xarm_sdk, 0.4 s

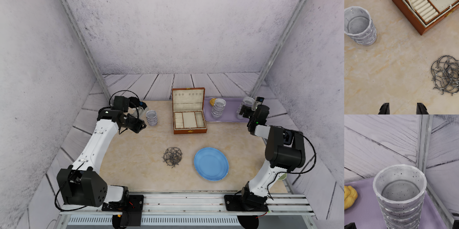R 509 -452 176, 92 -27 -28, -29 -96 0, 92. L 328 217 236, 44 -38 -81, -58 -81 7, 27. Camera -121 50 851, 65 1 -76, 0 -100 -1
right.set_servo_cartesian([508.6, -452.2, 176.5, -179.3, -73.8, -17.4])
right.set_gripper_position(850)
left.set_servo_cartesian([328.3, 217.2, 236.5, 175.2, -35.2, -32.9])
left.set_gripper_position(248)

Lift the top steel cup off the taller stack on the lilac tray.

right.set_servo_cartesian([566.3, -465.9, 170.9, -180.5, -74.0, -15.8])
left.set_gripper_position(239)
